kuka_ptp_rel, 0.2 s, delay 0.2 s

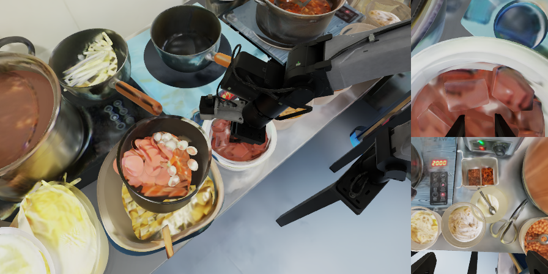R joints -13 75 98 -85 -6 -12, 267 -270 314, 46 2 -89, 2 -100 -1, 92. L joints 35 91 56 -34 -2 -6, 276 436 69, 26 23 -94, 66 -75 0, 30. Camera 111 665 591, 34 -29 -89, -64 -76 0

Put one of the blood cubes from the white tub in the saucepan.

L: PTP_REL {A1 -0.28, A2 -0.01, A3 0.14, A4 0.05, A5 -0.22, A6 -0.20}
L: GRIP(27.8)
